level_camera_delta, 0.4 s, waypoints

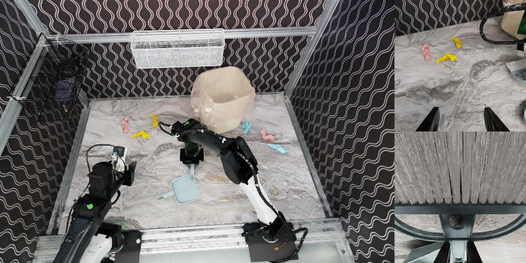R -22 943 430, 0 97 -24, 100 0 1, 17. L -267 788 375, 15 51 85, 98 4 -20, 50. Camera 974, 0 83 55, 100 0 0

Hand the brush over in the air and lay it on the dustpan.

R444401492495561520486 L606500460509548512499
